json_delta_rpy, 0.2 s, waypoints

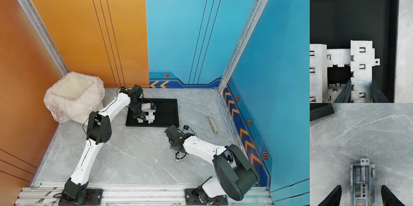R 254 -209 28, 39 -18 -90, -36 -93 2, 62. L 454 12 41, -2 -41 -91, -100 0 3, 31. Camera -122 -57 871, 64 0 -77, 0 -100 0

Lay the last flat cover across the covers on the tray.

{"right": {"position": {"x": -1.6, "y": 0.7, "z": -8.0}, "rotation": {"roll": 0.5, "pitch": 1.4, "yaw": 0.5}}, "left": {"position": {"x": 0.9, "y": 3.9, "z": 0.2}, "rotation": {"roll": 1.4, "pitch": -0.4, "yaw": 0.5}, "grip": 0.27}}
